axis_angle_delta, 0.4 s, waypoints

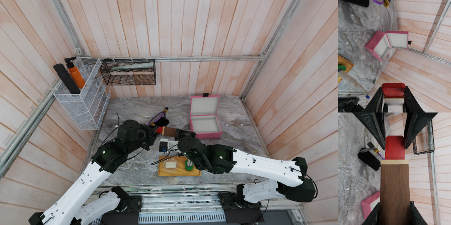R 222 16 325, 83 37 -41, 49 -12 87, 39. L 244 112 326, 68 -56 -47, 49 -13 86, 29. Camera -115 59 895, 63 -1 -78, -3 -100 -1

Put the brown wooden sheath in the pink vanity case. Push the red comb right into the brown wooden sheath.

right position: 0.1 0.0 0.5; rotation: 0.33 -0.75 -0.57 0.6; gripper: 0.0
left position: 0.0 -0.1 0.5; rotation: 0.12 -0.99 0.00 0.8; gripper: 0.0
